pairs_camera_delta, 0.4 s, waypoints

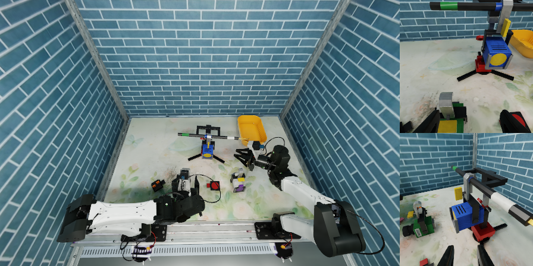R 180 98 785, -90 -27 35, 43 -70 57, 27. L -53 204 744, 11 -52 85, 99 7 -9, 69. Camera 877, 1 -64 -77

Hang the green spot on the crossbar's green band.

R: position x=+0 y=+0 z=+0 rotation rx=+0.0 ry=+0.0 rz=-0.1 | L: position x=-36 y=+64 z=+46 rotation rx=-6.4 ry=-3.1 rz=-0.2 grip=+5
